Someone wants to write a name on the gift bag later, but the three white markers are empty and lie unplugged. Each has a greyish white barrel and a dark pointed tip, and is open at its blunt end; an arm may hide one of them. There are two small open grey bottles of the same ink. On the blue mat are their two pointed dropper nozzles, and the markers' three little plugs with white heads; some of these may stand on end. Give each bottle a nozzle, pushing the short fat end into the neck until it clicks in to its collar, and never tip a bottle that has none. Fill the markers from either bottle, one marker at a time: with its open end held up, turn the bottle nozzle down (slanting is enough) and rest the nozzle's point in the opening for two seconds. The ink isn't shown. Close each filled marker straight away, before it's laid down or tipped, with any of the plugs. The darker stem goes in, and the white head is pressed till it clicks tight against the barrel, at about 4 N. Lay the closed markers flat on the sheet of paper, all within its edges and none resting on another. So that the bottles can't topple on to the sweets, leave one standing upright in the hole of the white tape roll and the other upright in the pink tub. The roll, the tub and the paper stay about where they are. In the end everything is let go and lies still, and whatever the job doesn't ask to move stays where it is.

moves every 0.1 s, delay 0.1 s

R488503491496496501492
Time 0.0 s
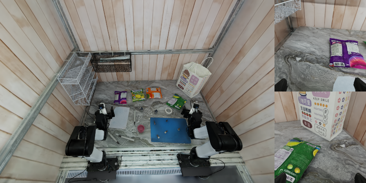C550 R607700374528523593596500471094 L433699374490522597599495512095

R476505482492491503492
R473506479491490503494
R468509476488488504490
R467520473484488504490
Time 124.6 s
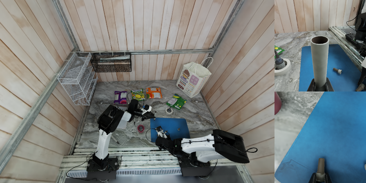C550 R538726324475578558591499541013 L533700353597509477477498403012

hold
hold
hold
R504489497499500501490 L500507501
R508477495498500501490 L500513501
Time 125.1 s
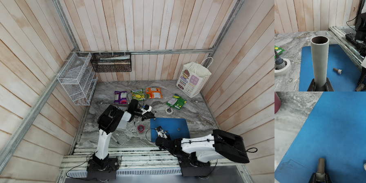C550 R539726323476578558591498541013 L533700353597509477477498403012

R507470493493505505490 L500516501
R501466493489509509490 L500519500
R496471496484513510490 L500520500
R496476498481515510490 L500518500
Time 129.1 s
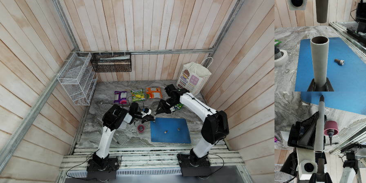C550 R533687353437577488520501402013 L533711353597509477477498403012

R494498503502499505490
R494498502502499505490
R494498502501499505490
R494498501501499505490
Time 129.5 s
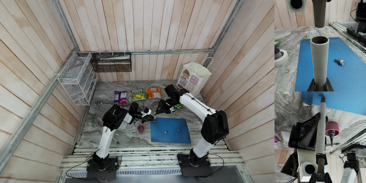C550 R533687354436576489520502402013 L533711353597509477477498403012

R495497501501499504490
R497498501
R498498501
hold
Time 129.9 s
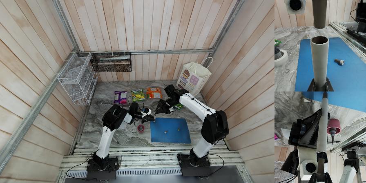C550 R531687354434574489520503402013 L533711353597509477477498403012

hold
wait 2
R501503500
R501506499
R501507499
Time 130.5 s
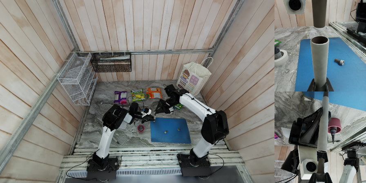C550 R531687354433574489520503402013 L533711353597509477477498403012

R501507500
R501503501
hold
hold
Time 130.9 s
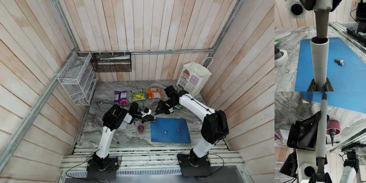C550 R531689354433574488520503402013 L533711353597509477477498403012

hold
hold
R500501501
R499500501
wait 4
R498501501
R498501501
R498501501
R498501500
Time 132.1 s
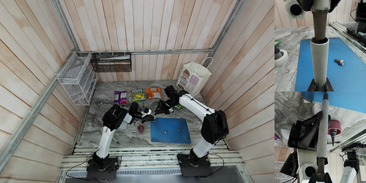C550 R531689354433574489521504402013 L533711353597509477477498403012

hold
hold
hold
hold
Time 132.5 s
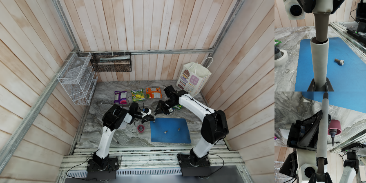C550 R530689354433574488521503402013 L533711353597509477477498403012

hold
R502500501
R503500501
R503500501
R503500501
R503500501
R503500501
R503500500
R502500499
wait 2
R503500500
R503500500
R503500500
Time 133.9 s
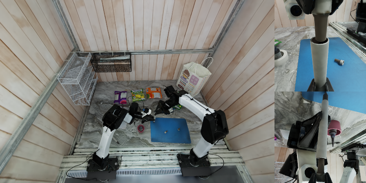C550 R531689354434574488521503402013 L533711353597509477477498403012

hold
hold
hold
hold
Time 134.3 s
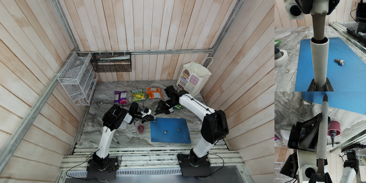C550 R532689354434574488521503402013 L533711353597509477477498403012

R499502499
R499504499
R499504499
R499504499
R499504499
R499504499
R500504500
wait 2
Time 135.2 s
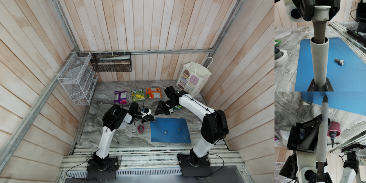C550 R532690354433574488521504402013 L533711353597509477477498403012

hold
R500503500
R500506500
R500509500
R500510500
R500507500
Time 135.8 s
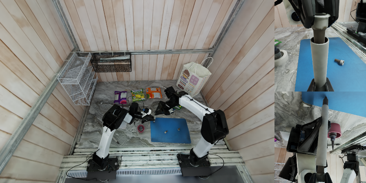C550 R532692354433574489521504402013 L533711353597509477477498403012

R500505500
R500503500499500500518
R500502500499500500518
R500502500499500500516
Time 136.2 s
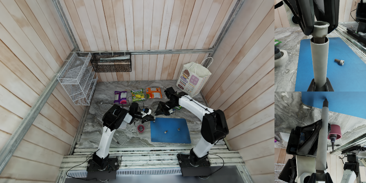C550 R532693354433574489521504402028 L533711353597509477477498403012

hold
hold
hold
R499493499
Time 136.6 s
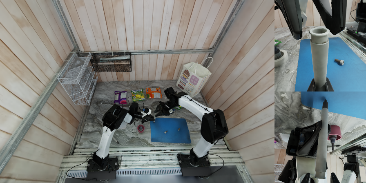C550 R532693354434574489521504402029 L533711353597509477477498403012

R499487499
R499485500
R499483502
R498486502499500500500
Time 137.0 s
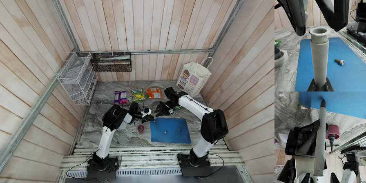C550 R532692354434574488521502402029 L533711353597509477477498403012

R498490501496500499500
R498493501496500500478
R499495500497500500478
R499494498499500500488
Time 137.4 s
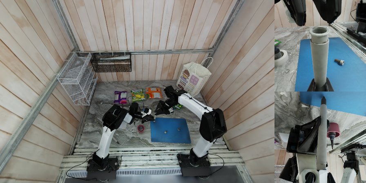C550 R532691354435575485521499402006 L533711353597509477477498403012

R499493499
R498493501
R498493501
R498493501
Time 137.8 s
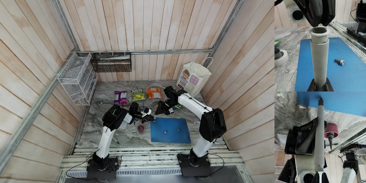C550 R532691354435575485521498402006 L533711353597509477477498403012

R498494501
R499496500
R499497499
R499498499
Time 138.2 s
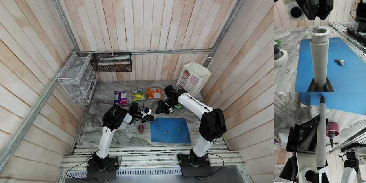C550 R532690354435575485521499402006 L533711353597509477477498403012

R499498499
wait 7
R500502500
R500506500
R500508500
R500510500
R505522498498501496500
R510533496496501492500
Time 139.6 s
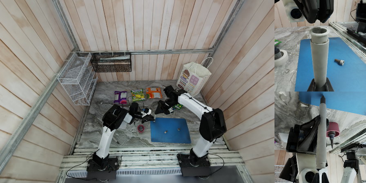C550 R531691354435574485521499402006 L533711353597509477477498403012

R515540495494501488500
R519545494493501485500
R523551491491501482500
R527557489490501479500
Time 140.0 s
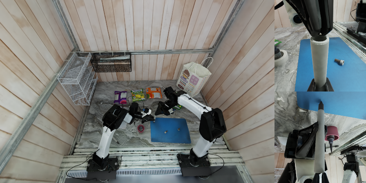C550 R532693354436575485520498402006 L533711353597509477477498403012

R527556489490501479500
R527556489490501479500
R527556489490501479500
R527556489490501479500
R521546491492501483500
R516537494493501488500
R511528496495501491500
R506518498497501495500
R501505499499500499500
R497492500500500503500
R498486501
R498480501
R499484500
